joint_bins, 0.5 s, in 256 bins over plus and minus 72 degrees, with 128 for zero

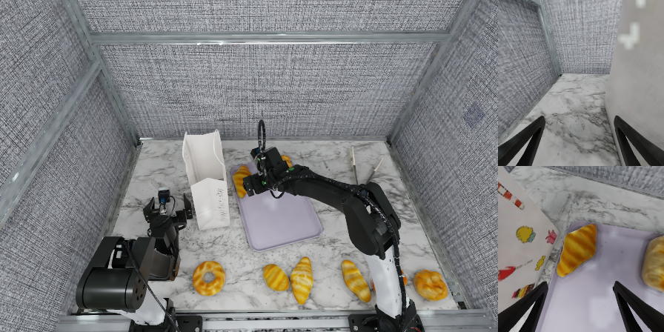R joints 38 126 96 -20 0 11, 456 45 89, 51 39 -76, 49 -87 -12, 92. L joints -1 88 9 71 -13 3, 356 333 134, 97 20 -14, 19 -98 -8, 93. Camera -111 75 880, 63 0 -78, -1 -100 0

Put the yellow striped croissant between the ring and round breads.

128 128 127 129 128 128 255 128 128 128 128 128 128 255
